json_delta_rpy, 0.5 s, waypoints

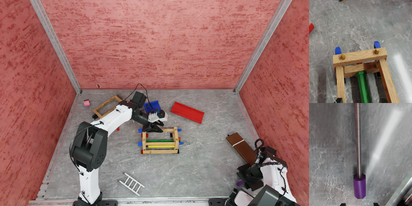R 100 -378 43, -2 5 -100, -94 -34 0, 26. L 335 3 154, -14 -81 -57, -99 17 0, 35. Camera -101 51 885, 63 -2 -77, -1 -100 1

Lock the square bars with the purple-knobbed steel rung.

{"right": {"position": {"x": -1.1, "y": 1.3, "z": -27.9}, "rotation": {"roll": -0.1, "pitch": 0.1, "yaw": 0.1}, "grip": 0.27}, "left": {"position": {"x": 0.1, "y": -0.2, "z": 0.1}, "rotation": {"roll": 0.1, "pitch": 0.1, "yaw": 0.0}, "grip": 0.38}}
